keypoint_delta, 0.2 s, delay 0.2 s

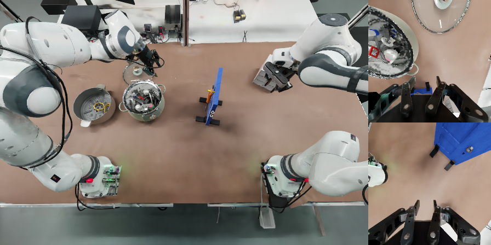R 438 655 436, 0 100 0, -51 0 86, 40. L -162 729 604, 39 92 -5, 31 -8 95, 63. Camera 935, -1 94 35, 100 1 0

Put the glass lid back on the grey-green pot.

R500500500502500496497500504 L426521569463518506437513500
